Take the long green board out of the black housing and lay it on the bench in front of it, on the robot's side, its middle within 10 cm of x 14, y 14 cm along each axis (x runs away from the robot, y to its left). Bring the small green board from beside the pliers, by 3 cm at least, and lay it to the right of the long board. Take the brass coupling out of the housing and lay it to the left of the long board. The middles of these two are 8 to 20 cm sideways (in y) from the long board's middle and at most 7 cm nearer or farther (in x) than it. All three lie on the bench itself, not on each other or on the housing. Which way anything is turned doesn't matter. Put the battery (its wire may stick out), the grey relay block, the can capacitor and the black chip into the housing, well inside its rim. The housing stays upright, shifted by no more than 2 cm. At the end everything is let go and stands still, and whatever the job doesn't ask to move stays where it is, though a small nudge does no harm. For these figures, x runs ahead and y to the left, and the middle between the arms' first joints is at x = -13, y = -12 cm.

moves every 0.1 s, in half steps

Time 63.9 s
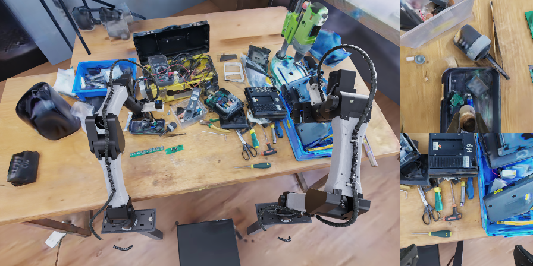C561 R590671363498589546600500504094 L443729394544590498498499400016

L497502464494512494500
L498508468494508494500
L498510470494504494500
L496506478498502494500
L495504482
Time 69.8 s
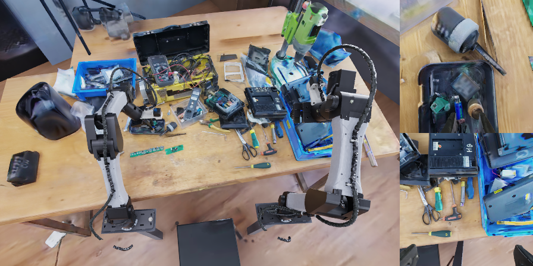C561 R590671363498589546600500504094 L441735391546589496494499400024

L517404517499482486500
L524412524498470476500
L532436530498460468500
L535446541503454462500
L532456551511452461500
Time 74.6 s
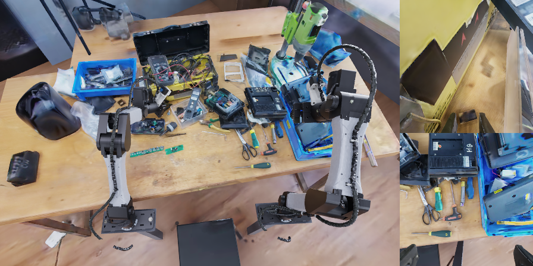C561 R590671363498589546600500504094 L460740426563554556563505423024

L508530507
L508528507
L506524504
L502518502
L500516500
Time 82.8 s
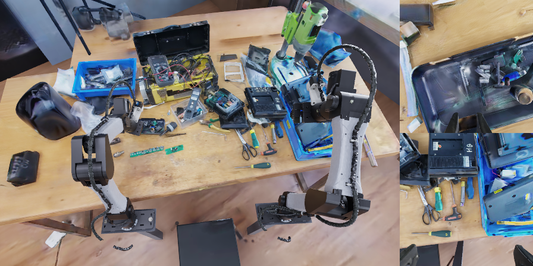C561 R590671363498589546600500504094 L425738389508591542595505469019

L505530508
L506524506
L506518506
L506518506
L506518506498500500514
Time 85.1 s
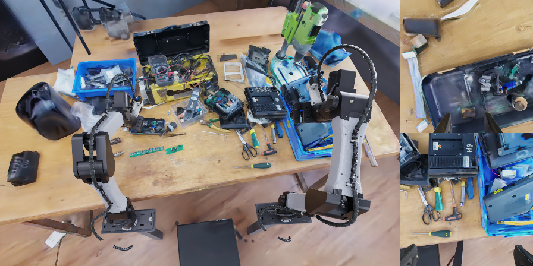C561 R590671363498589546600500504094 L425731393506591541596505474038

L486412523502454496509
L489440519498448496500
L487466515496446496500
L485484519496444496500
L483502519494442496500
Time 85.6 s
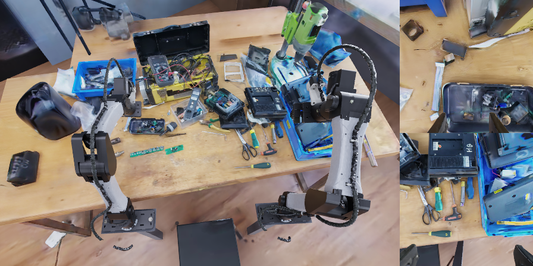C561 R590671363498589546600500504094 L423720401496590544600503503043

L483506519494440496500
L482504523498440496500
L482500525500440496500
L480500525500440496500
L480502523500440498500
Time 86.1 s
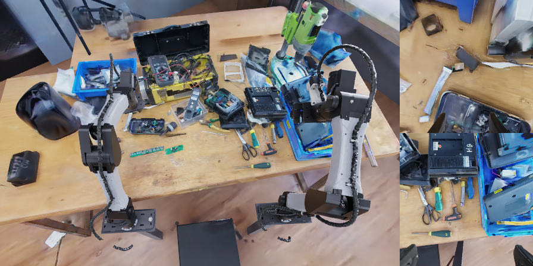C561 R590671363498589546600500504094 L421721407485590540593499537043

L480508523500440498500
L480512521500442500500
L480518523500442500500
L478522524500440500500
L478530526498446502500
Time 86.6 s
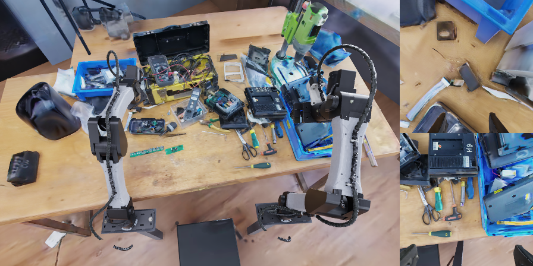C561 R590671363498589546600500504094 L419724415474590535575496566043

L478534522498454502500
L479534514496462502500
L481530507496470504500
L484522503496478504500
L486518499496484504500
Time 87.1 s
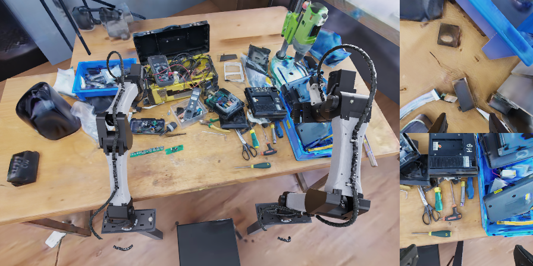C561 R590671363498589546600500504094 L418730421469590530561495579043

L486516499496490504500
L488516499496492506500
L486518499496494506500
L486518501496494506500
L486516499496496506500
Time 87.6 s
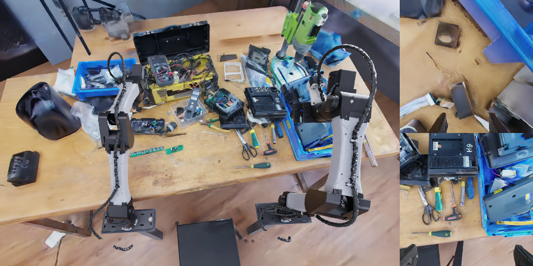C561 R590671363498589546600500504094 L417733422468590529559495581043

L488510497498496506500
L488506493496496506500
L488502493498496506500
L488502493498498504500
L488504493496498504500
L488504493496498504500
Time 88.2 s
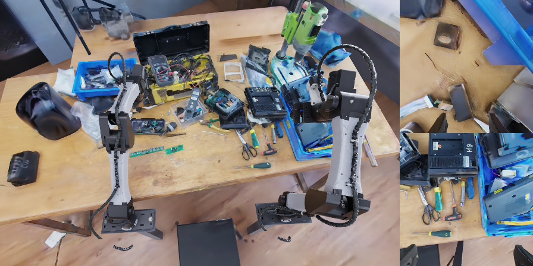C561 R590671363498589546600500504094 L417734423467590528558496581043

L490504493
L492502495
L496502496
hold
hold
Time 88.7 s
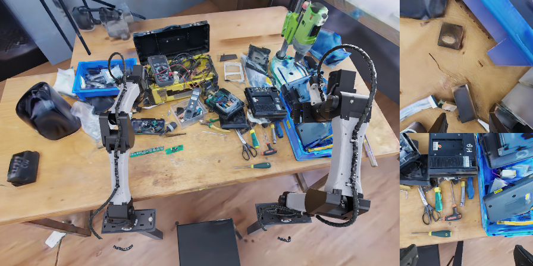C561 R590671363498589546600500504094 L416734422466590527558498582043

hold
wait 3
L492516505
L485530509
L485530511
L485532511
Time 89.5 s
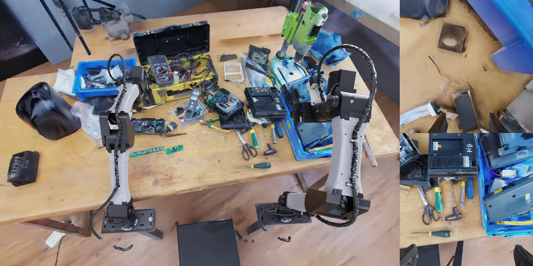C561 R590671363498589546600500504094 L415737422465590526557498582043

L487528511
L491522511
L493522510
L493522508
L493524508
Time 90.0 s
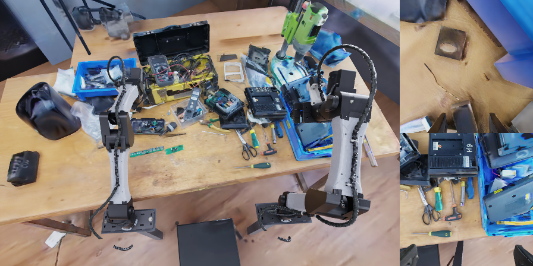C561 R590671363498589546600500504094 L413740424465590526557498582043

L493524508
L491524507
L493522508
L496516506
L500510506
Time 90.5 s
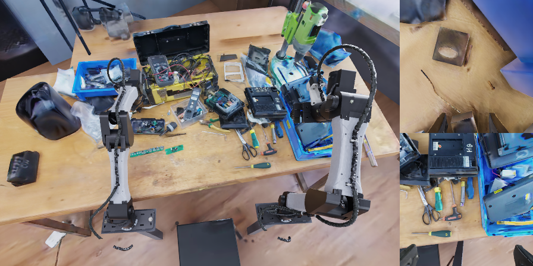C561 R590671363498589546600500504094 L411744424465590526557499582043

L502506506
L502506504
L502506502
L502506502
L502506502
L504506498
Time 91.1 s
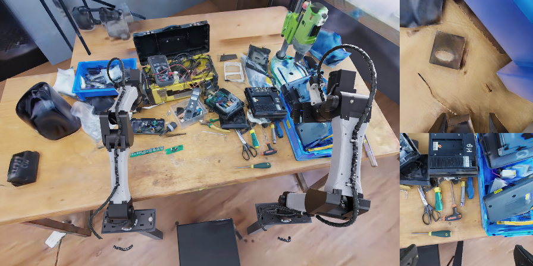C561 R590671363498589546600500504094 L411744425465590527557498582043

L504506496
L504506496
hold
hold
hold
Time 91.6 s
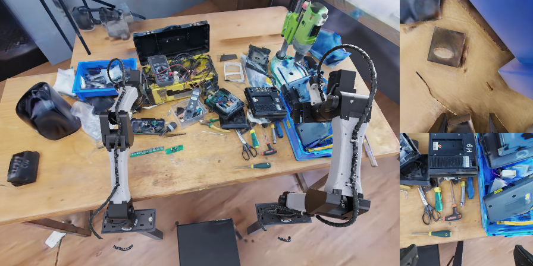C561 R590671363498589546600500504094 L411745425466590527558498582043

hold
L500498500500500502495
L500498500500500502495
L500498500500500502490
L500498500500500502490
L500498500500500502490
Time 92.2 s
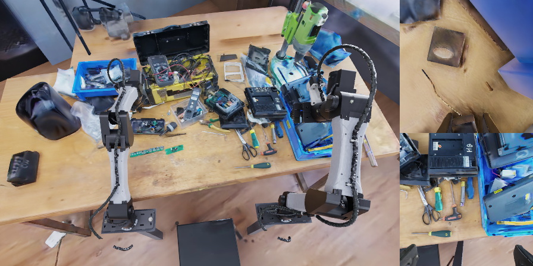C561 R590671363498589546600500504094 L411745425466590527558498582029

L500498500500500502490
L498498500500500502490
L498498500500500502490
L498498500500500502490
L498498500500500500495
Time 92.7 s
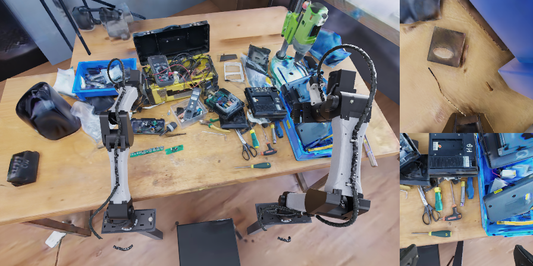C561 R590671363498589546600500504094 L411745425466590527558498582023

L498498500500500500495
L498498500500500500495
L500498500500500500505
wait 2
L494490502
L486482501
L482474503
L476470504
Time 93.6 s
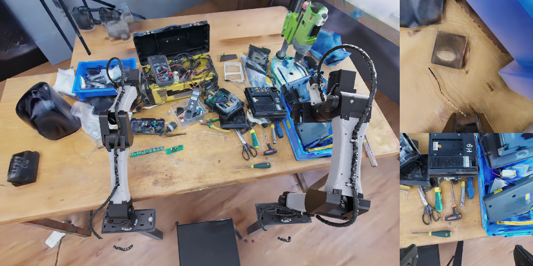C561 R590671363498589546600500504094 L410743425466590526558498581023

L468458504
L464448503
L474434496502508500500
L485424489500516500500
L506442474498532498500
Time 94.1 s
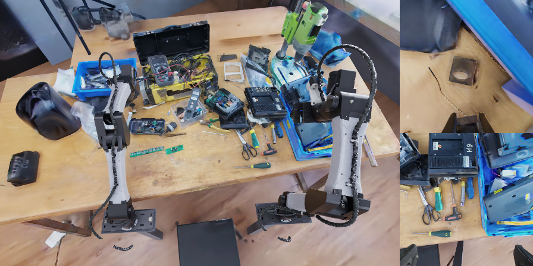C561 R590671363498589546600500504094 L404737424465590526561501580023

L518440471504544498500
L526440474510552497500
L527438490518556495500
L526444500523558494500
L528454500521560494500
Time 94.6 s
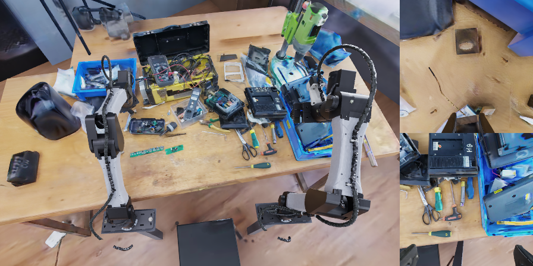C561 R590671363498589546600500504094 L408735414474592530581504558023

L528456500521560494500
L532454500521562494500
L534452499521562494500
L534452497521562494500
L535452495521562494500
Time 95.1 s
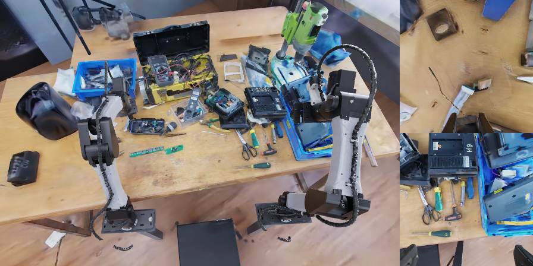C561 R590671363498589546600500504094 L411735409488592537596501528023

L535454491521562494500
L535456489521562494500
L537456487521564492500
L537456487521564492500
L537456487521564492500
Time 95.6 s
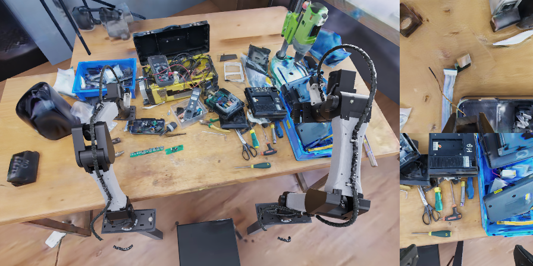C561 R590671363498589546600500504094 L415734403504592539600498493023

L539460487519562491500
L537464487519556491500
L533468490517546491500
L529474492515534491500
L524476500515524491500
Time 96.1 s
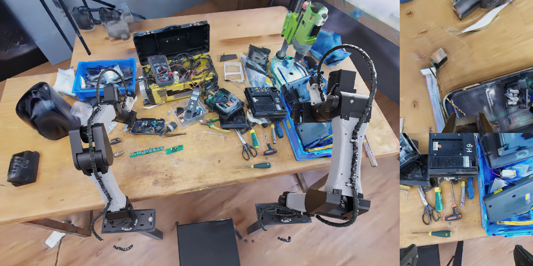C561 R590671363498589546600500504094 L418735399516591538595497467023

L522480502515518489500
L518480503515514489500
L516482507515512491500
L515478509515510491500
L515476511515508491500
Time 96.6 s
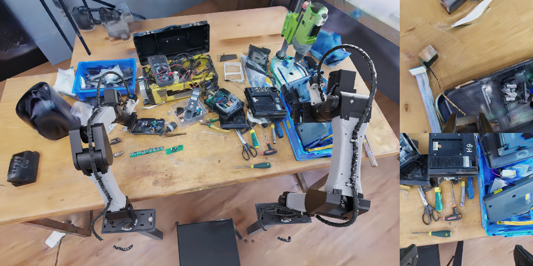C561 R590671363498589546600500504094 L419737398518591538592497462023

L515474511513506491500
L513474511513504491500
L513472511513504491500
L513472511513504491500
L511474509511504491500
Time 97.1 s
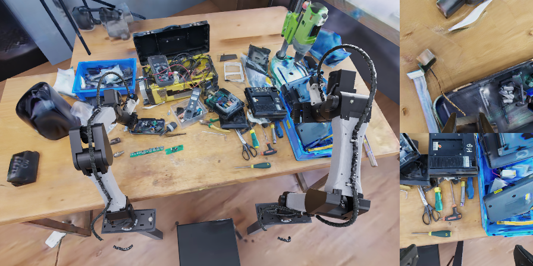C561 R590671363498589546600500504094 L420736398521589539592496461023

L508476507508502495500
L504482504506502496500
L502492502
hold
L500504498
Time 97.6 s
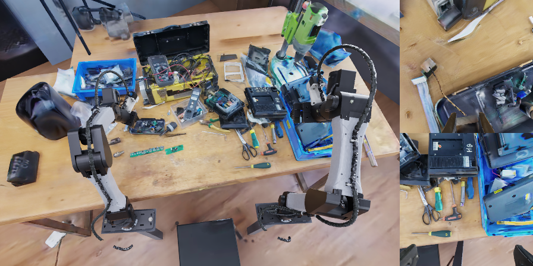C561 R590671363498589546600500504094 L421733399524587543591495459023

L500504498
L500504498
L498504498
L498504498
L498504498
L500504498
L500504498
L500504498
L498504498
L498504498
L500504498
L500504498
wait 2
L500516498
L502526500
L502526500
L502526506
L499528508
L499532508
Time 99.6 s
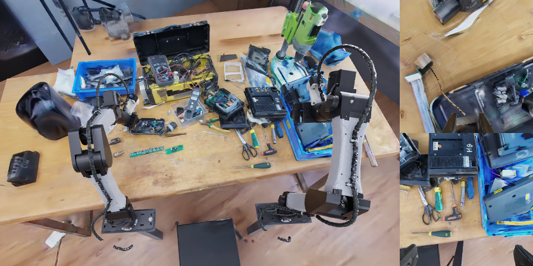C561 R590671363498589546600500504094 L421736398524588542591495459023

L500534506
L500532506
L499530508
L499524508
L499518508
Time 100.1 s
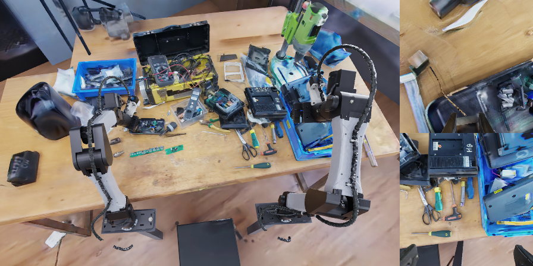C561 R590671363498589546600500504094 L421739398523588542591495459023

L500514506
L500514506
L500514506500498500514
L500514506500498500510
L500512504500498500505
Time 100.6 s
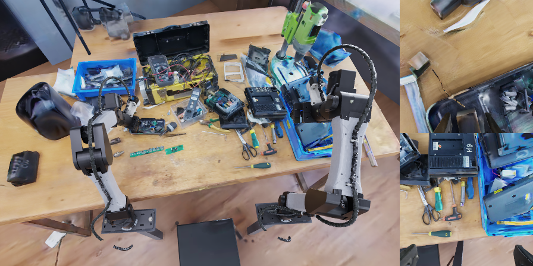C561 R590671363498589546600500504094 L421740399523587543591496460033

L502510502
L502504500
hold
hold
hold
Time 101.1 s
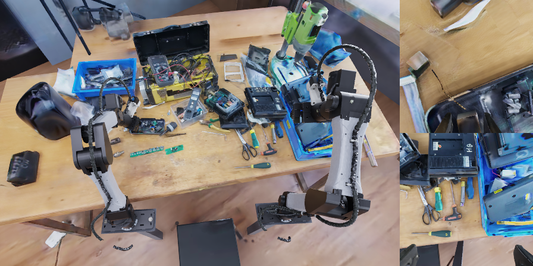C561 R590671363498589546600500504094 L421741399523587543592496460032

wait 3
L496484502
L494470506
L494438504
L496408504500498500500
L512392479498484504540
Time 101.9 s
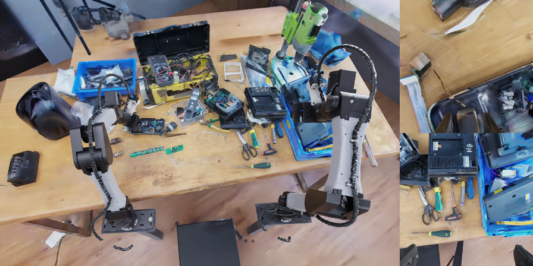C561 R590671363498589546600500504094 L421737399523588541592494461041

L528384450495472508540
L539392431493462508524
L540412423491458507500
L521446431488460505500
L511464437486462505500
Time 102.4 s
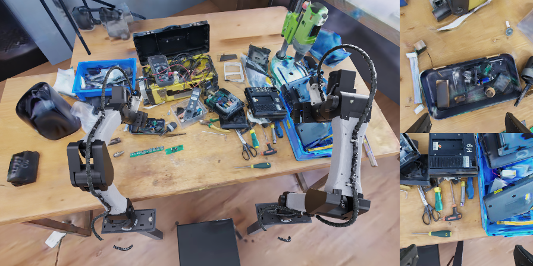C561 R590671363498589546600500504094 L430721389512590541597497478074

L506468444488464505500
L508466448492468505500
L507462454496474504500
L503462462498478504500
L498468468498480504500
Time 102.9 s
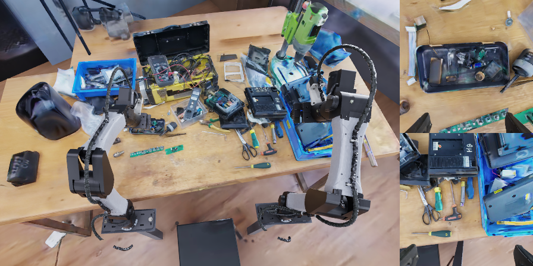C561 R590671363498589546600500504094 L434718382504593537600498492074

L498472472498484504500
L498472474498486504500
L500468476500488502500
L500466476500488502500
L499464482502490502500
